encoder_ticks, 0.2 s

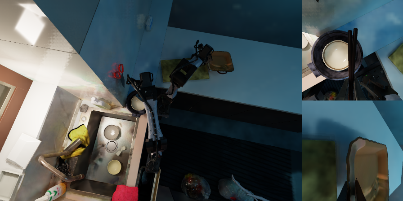R joints -119 97 57 -3 12 -59, -250 -577 101, -52 -53 -67, -69 -19 70, 9. L joints -69 104 111 -79 -8 -41, 164 -161 235, 26 -25 -93, -46 -88 10, 8. Camera 55 106 1088, 6 -26 -96, -98 -21 0
689,3148,2692,2013,2182,1382,9,1259,3229,3316,1148,1953,1582,8

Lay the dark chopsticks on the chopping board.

634,3198,2734,2081,2096,1319,0,1248,3301,3378,1171,1979,1647,0
